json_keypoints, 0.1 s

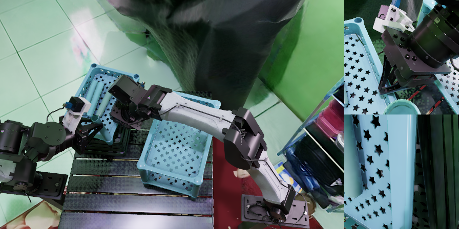R 200 133 139, 10 56 -82, -15 -81 -57, 12. L 134 165 232, 68 -56 -48, -58 -80 11, 21. Camera -216 -87 984, 48 5 -88, 11 -99 0
{"right": {"points": [187.8, 65.8, 237.1, 202.4, 146.3, 147.9, 197.5, 120.3, 129.4]}, "left": {"points": [52.9, 231.6, 289.8, 122.5, 148.4, 234.5, 146.2, 181.0, 230.2]}}

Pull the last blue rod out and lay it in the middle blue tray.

{"right": {"points": [187.8, 65.8, 237.1, 201.5, 141.4, 144.3, 198.4, 125.2, 132.9]}, "left": {"points": [58.6, 243.8, 291.7, 132.1, 164.4, 239.0, 143.7, 180.2, 235.1]}}
